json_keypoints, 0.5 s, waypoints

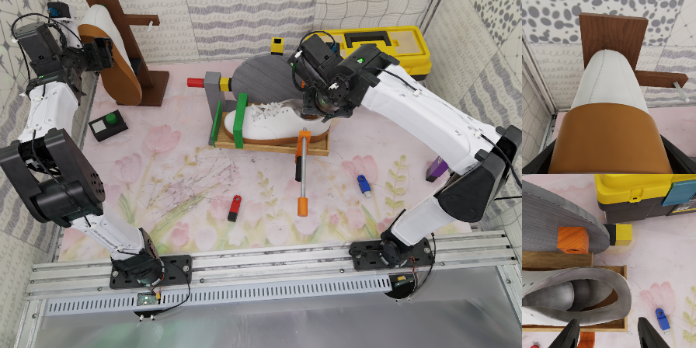R 294 -143 255, 54 -9 -83, -16 -99 1, 54. L 505 408 296, 95 -10 -31, -9 -99 5, 78. Camera -192 26 833, 48 -2 -88, -7 -100 -2
{"right": {"points": [229.1, -131.6, 355.2, 300.3, -106.2, 254.9, 288.6, -179.2, 255.4]}, "left": {"points": [391.7, 420.5, 333.0, 500.9, 359.7, 298.8, 509.6, 457.0, 293.4]}}

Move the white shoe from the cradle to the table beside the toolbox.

{"right": {"points": [237.3, -145.3, 332.0, 309.2, -124.3, 232.2, 297.3, -191.4, 232.8]}, "left": {"points": [394.4, 421.2, 329.0, 504.8, 380.5, 291.6, 509.7, 437.5, 288.2]}}
